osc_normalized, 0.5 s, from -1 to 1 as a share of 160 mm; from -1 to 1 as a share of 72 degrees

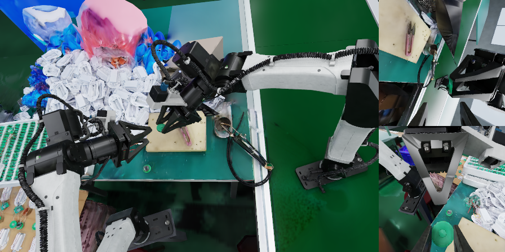R 202 127 236, -24 88 -42, 97 25 -2, 27. L 185 177 243, 27 -80 -53, 21 -49 85, 40. Camera -105 58 755, 48 1 -88, -27 -95 -15

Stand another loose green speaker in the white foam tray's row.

[-0.023, 0.086, 0.042, 0.000, -0.003, 0.002, 0.52, 0.000, -0.001, 0.001, 0.000, -0.003, -0.001, 0.15]
